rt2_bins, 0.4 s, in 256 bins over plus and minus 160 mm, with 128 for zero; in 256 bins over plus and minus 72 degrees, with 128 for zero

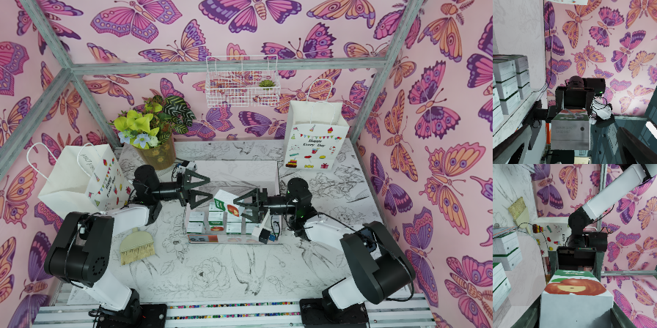R 251 -22 234, 1 100 -2, 2 2 100, 51. L 320 73 234, 5 -100 -1, 3 -1 100, 85. Camera -133 -40 919, 62 -1 -78, -3 -100 -1

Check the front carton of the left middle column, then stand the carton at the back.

0 128 128 128 128 128 128 146 103 101 123 129 129 128 60
